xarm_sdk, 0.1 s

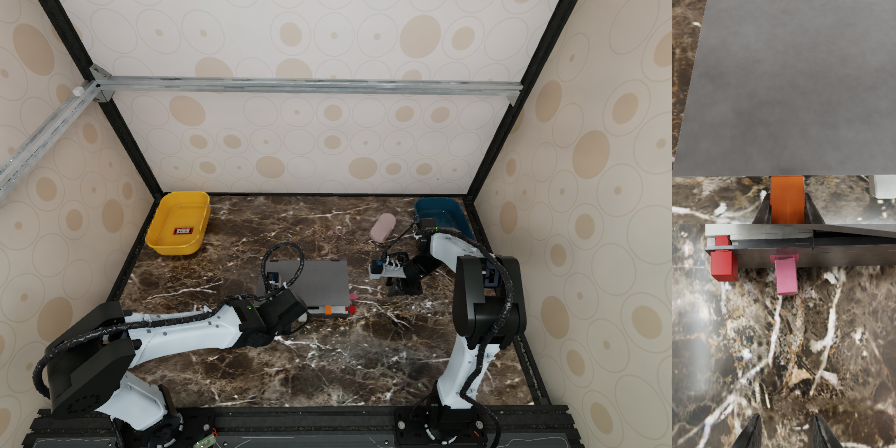R 325 -225 57, -1 47 -88, 100 0 -1, 32. L 247 89 67, 58 2 -81, -1 -100 -4, 16. Camera -129 -50 875, 65 -2 -76, -1 -100 2
right.set_servo_cartesian([325.2, -225.4, 57.1, -179.6, -27.9, 90.0])
right.set_gripper_position(289)
left.set_servo_cartesian([246.8, 88.6, 66.8, -177.4, -35.6, -2.2])
left.set_gripper_position(150)

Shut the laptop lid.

right.set_servo_cartesian([325.1, -225.4, 56.9, -179.5, -27.9, 89.9])
right.set_gripper_position(294)
left.set_servo_cartesian([246.1, 88.0, 47.3, -179.4, -36.0, -0.6])
left.set_gripper_position(116)
